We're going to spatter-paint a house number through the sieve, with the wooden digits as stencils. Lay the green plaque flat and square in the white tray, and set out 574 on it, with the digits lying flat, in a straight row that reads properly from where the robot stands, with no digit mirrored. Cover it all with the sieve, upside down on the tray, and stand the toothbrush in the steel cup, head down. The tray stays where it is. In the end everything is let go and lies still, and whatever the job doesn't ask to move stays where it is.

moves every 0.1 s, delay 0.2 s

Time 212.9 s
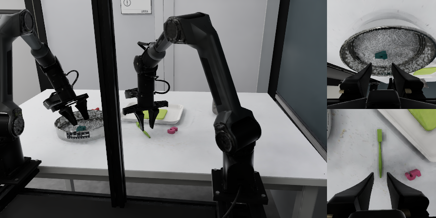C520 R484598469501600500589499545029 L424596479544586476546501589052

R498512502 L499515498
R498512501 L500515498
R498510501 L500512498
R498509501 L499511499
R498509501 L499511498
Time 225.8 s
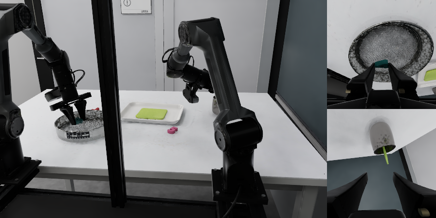C520 R556569509580539545462474589059 L422594477523596487558498581036

R503495491503505505500 L497494504506501504490
R503496494502503502500 L497495504504500502490
R504496496 L498496503
R504496496 L498496502
R504495497 L498496503
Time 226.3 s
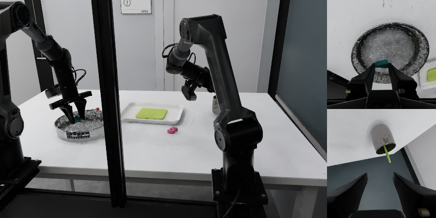C520 R555568506580543542469469590059 L421593478517598491561496579036

R504495497 L498497502
R504496498 L499498502
R503497498
R502499499
hold
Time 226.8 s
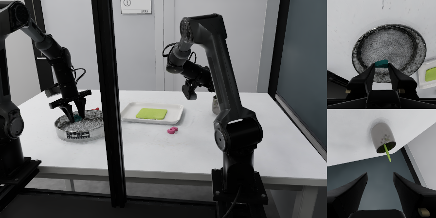C520 R556568506580543542470468590059 L421593478517598493561495579036

hold
hold
R499498493503504507500 L499496501505503504490
R498495486506508513500 L497493503510506508490
R496494482508511517500 L498491504515509509490
R494494481509512519500 L499491504516509509490
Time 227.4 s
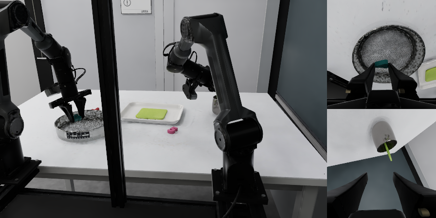C520 R556566504580545540475464590059 L420591479514599497563494578036

R492495480509513520500 L500490505517510508490
R492496480509513520500 L502489506517510507490
R491496480509513520496 L503488506517511506490
R490496480509512520500 L505488506517511505490
R488495481509512520500 L507487506518512503490
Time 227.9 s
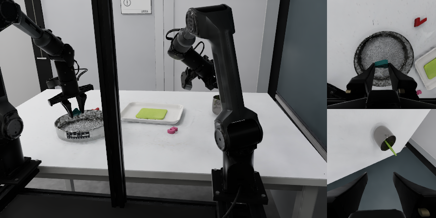C520 R554563496572561533503450586058 L420587481504598519574485565036

R487495482509512521500 L509487507518513502490
R486495483508512521500 L512486507517514500490
R486495483508512521500 L514485507517514499490
R484495483508512521500 L517485505516514498490
R483495483508512521500 L518485505516515498490
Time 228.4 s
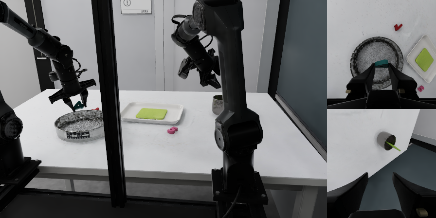C520 R550560489561574530529444578056 L423582483506592539583474549036

R482494484508512521500 L520484504516515497490
R481494485507512522500 L521483503516516497490
R480493485507512522500 L523483501515517496490
R479493485507512522500 L524483501515517496490
R478493486506511522495 L525483499515517497490
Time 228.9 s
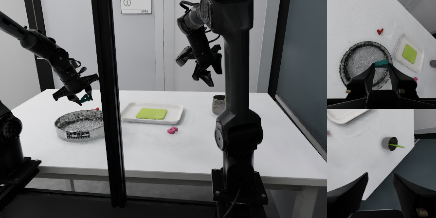C520 R544556481542586529560450563056 L430575485520579557590461522036

R477493486506511522495 L525482498515517496490
R476492487506511523500 L525481498515517497490
R475491487505511523500 L526481497515517497490
R474491488505511523500 L527481496515517496490
R473491488505511523500 L526480495516516496490
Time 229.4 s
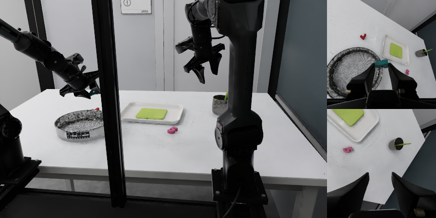C520 R536552474520593529582467547052 L439568484537566565590456494036

R472490488504511523500 L526480494516516497490
R471489489503511523500 L526479493517517497490
R471489490503511524500 L526479491517516497490
R470489489502511524500 L526479490517516496490
R470489489501510524500 L526479489517516497490
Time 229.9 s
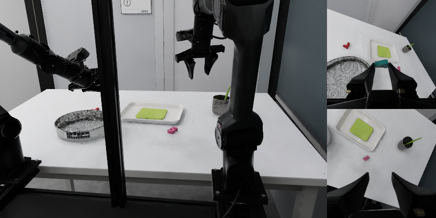C520 R528549468499595531594489533052 L448562482553552567584455469036

R469487490501510524500 L526478488517515496490
R469487491500509524500 L526478485517516495490
R469487490499509524500 L527478484516516495490
R469486490498509524500 L527479481515517494490
R469486490498509524500 L527480479514518495490
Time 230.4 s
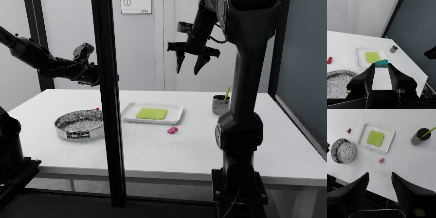C520 R517545463475591533596520519052 L458554478569534564572460444036

R469486490497509525500 L526483476512519495490
R469486491496508525500 L526485474510519495490
R470485492495508524500 L526486472507520494490
R470484492495507524500 L525486472506520494490
R471484491494507524500 L523485470504521494490
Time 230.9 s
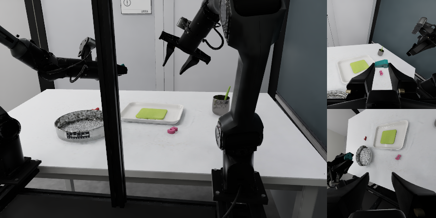C520 R505540457451581532586550504052 L468545469585517550553468421036

R471483491493507524500 L522484470504521494490
R473484492493506523500 L519484472502520495490
R476485493493505521500 L516486475502518496490
R480487494495504517500 L512489481501515497490
R483489496495503514500 L509492485500512498490
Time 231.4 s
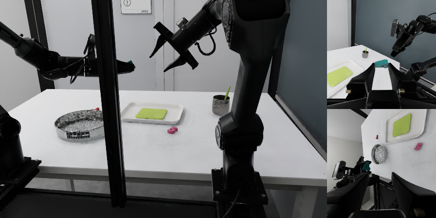C520 R495535452432567530567573490052 L476539456597509524526470408036

R486490497496502512500 L506494488499510499490
R488492498497502510500 L505495491499508499490
R489493498498501509500 L504495493499507499490
R490493498498501508500 L504496494500506499490
R492494499499501506500 L504497497500505499490
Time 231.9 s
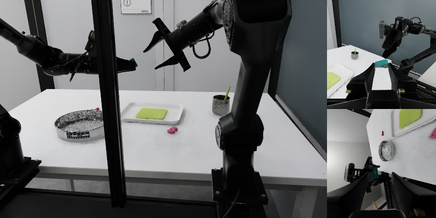C520 R490532450423557528553582481052 L479537449599507508510470405036

R492494499499501506500 L504497497500505500490
R491493499498501506500 L503497497499505500490
R493494500499501506500 L503497498499504500490
R495495501500501504500 L502498500
R496496502 L502499502
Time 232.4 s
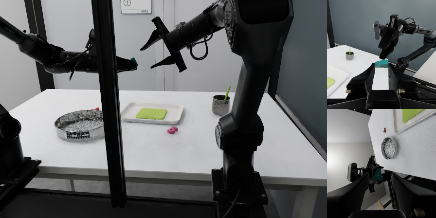C520 R488531448419552527547585477052 L480536446600507501503471404036

R497497503 L502499504
R497497503 L502499504
R497497503 L502499504
R498497503 L501499503
R499498503 L501499502
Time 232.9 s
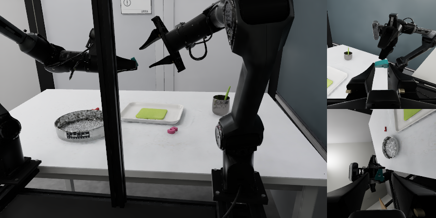C520 R487530448418551527545586476052 L480535445600507499501470404036

R500499502
hold
hold
hold
R496501499500499501500
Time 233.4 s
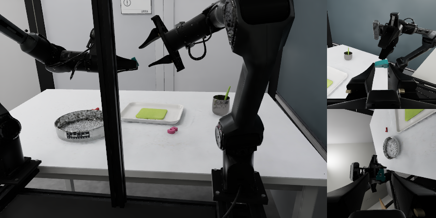C520 R487530449418550528545586477052 L480535446600507499501470405036

R493503498501497502500
R489505497501497503500
R489508496501498503500
R490509497500499502500
R491508498500499501500
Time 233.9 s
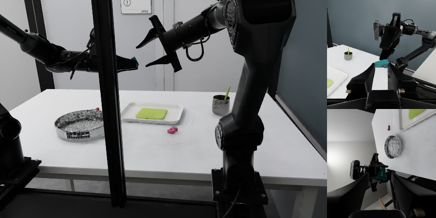C520 R484530448416547527543588480052 L480535446600507499501470405036

R492506498500499501500
R492506498
R493507499
R494507499
R497506500
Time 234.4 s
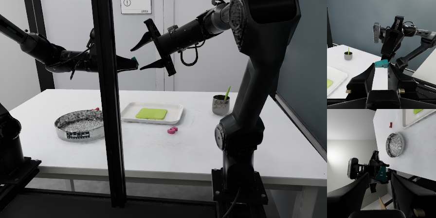C520 R480532446415545526542589482052 L480535446600507499501470405036

R499505500
R500504500
R500504500
R500504500499500500460
R500504501499500500460
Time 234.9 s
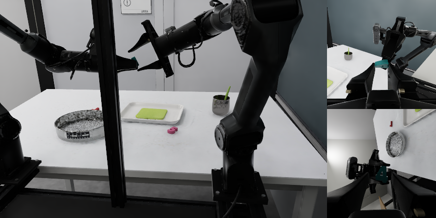C520 R479532446414545526542589482052 L480535446600507499501470405036

R500504500499500500462
R500501500499500500473
R500501500499500500473
R500501500499500500473
hold
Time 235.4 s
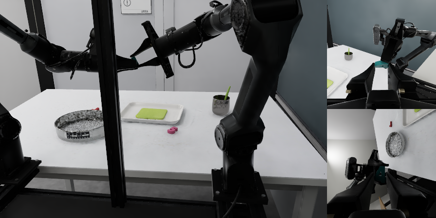C520 R479533446415545526542589482027 L480535446600507499502470405036

hold
hold
hold
L500500500500500500520
L500500500500500500520
L500500500500500500517
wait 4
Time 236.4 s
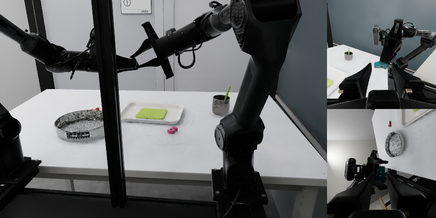C520 R479533447415546525542589480027 L480535447600507500502470405054

R504497500 L494503500
R509496501 L489505500501499500500
R515496505500499498490 L484508505503495498500
R519497508500499495490 L480510510506491498500
R516505513498499490490 L482509520509485497500
R513513517496500487490 L486507528511481497500
R511519521495501485490 L487508534512478499500
R510521522495501484490 L485512538512476503500
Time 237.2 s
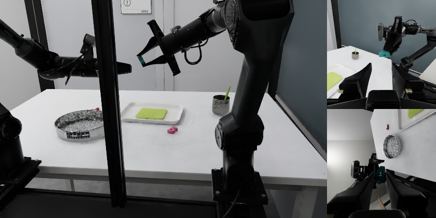C520 R484533450417550525546586479027 L475539451599504510511474404054

R509522523496501483490 L484515538512476506500
R508522524496501483490 L483516536511477508500
R509523527497502483490 L482517535510478510500
R510523528498503483490 L480519535509478511500
R511523530500503483490 L479521534508479513500
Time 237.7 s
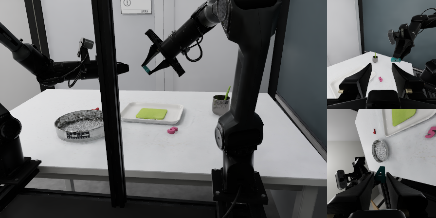C520 R487542457430569520564572473027 L469541466591502542542492409054

R511523531500503483490 L477522534507479515500
R510523532501503482490 L476522533505480516500
R510523533502503482490 L475523532503480517500
R510523534503503482490 L474523532501481518496
R511523536504502483490 L474522533500482519500
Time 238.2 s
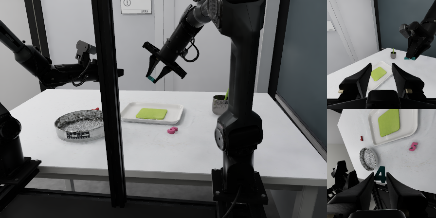C520 R490553468448584519578555469027 L460547480574510567566510426054

R510523537504502483490 L474522533497484519500
R510523537505502484490 L473524533495484519500
R507515528504501488490 L481518522496489514500
R506515528505501489490 L481520522493490513500
R506516530506500488490 L479522525491491513500
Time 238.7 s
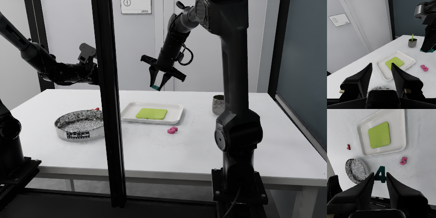C520 R493564480469593521588537469027 L450556493552527581577527442051

R505513527506500490490 L482519522491492511500
R505515529506500489490 L482523522489494510495
R504516532507500488490 L482526524486494510495
R503514529506500490490 L484523522487495508500
R503515530507499490490 L484525522486496508500
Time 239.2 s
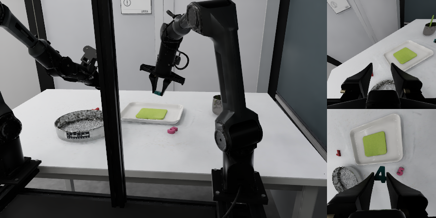C520 R495571489482595525593525471027 L443563502537543582579532448048

R502516532507499490490 L483528523484497507500
R501513530507498491490 L484526521485498506500
R501514530508498491490 L483527521483498505500
R500515532508498490490 L482529522482499505500
R500513530508498491490 L484526519484500504500
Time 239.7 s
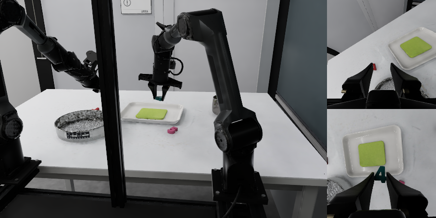C520 R495580499495595530596513474027 L436573512528562574580527447047

R499515530508497492490 L482528518483501504500
R499514528508497492490 L482528517483501503500
R498513528508497493490 L483527516483501502500
R498511522507497495490 L485524513485502500500
R498508517505498497490 L488521510488503499500
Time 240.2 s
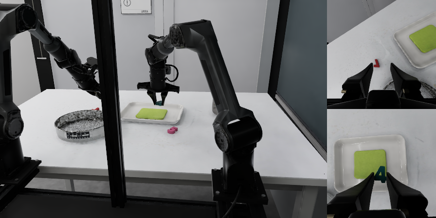C520 R495589509505593536598503478027 L430584521524578558580518443047

R498506513504498498490 L491517508490503498500
R498503511504499498490 L494514506492503498500
R498502510504499499490 L495511504493502498500
R498501510504499499490 L495509503494502498500
R499499509504499499490 L496506501496502499500
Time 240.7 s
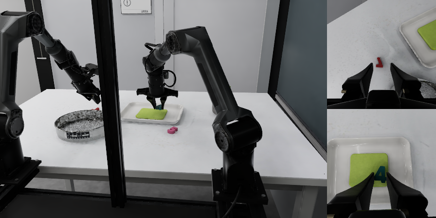C520 R495594513508592539598500481027 L425591525526585546579508440047

R499499508503499500490 L497505502496502499500
R499499506503499500490 L498506502496502498500
R499500506 L497507503496503497500
R500500505 L497506502496502498500
R500500504 L498504500497502499500
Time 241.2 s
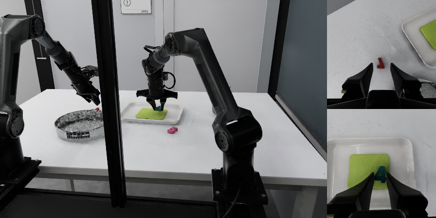C520 R494596514508591540598500481027 L424594527529586541579503438047

R501499504 L499501498
R501499503 L499501498
R501499503 L499501498
R501499503 L499500498
R501499502 L499501498
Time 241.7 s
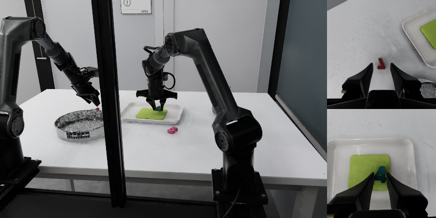C520 R494596514508591541598500481027 L424595528531587539578500437047

hold
hold
hold
hold
L500504500
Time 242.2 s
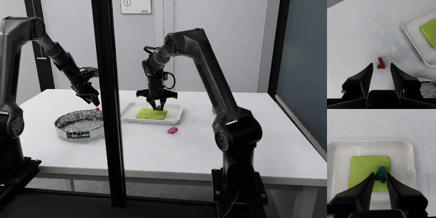C520 R494596515508590542598500482027 L424595527531587538578499437047

R500500500 L500507501
R500503499 L499515501
R500505499 L499522502
R500507499 L499520503501498499495
R500508499 L498518502501498500495
R500507499 L498511501
R499506500 L498506500
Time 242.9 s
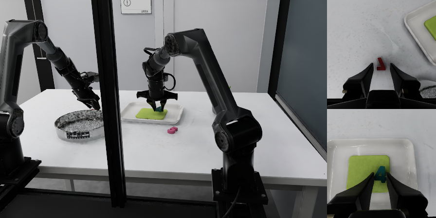C520 R494597515508590542598500482027 L424601528532587537577499436043

R499504500 L499503500
R499502500 L499502499
L499502499500499500460
L499502499500499500460
L499502499500499500473
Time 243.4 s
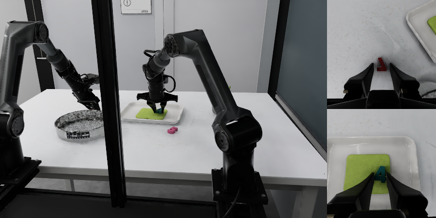C520 R495599515508590542598500482027 L424602528532587537577499436027

L499501499500499500476
L500501499500499500476
L500501499500500500476
R500500500500500500514
R500500500500500500513
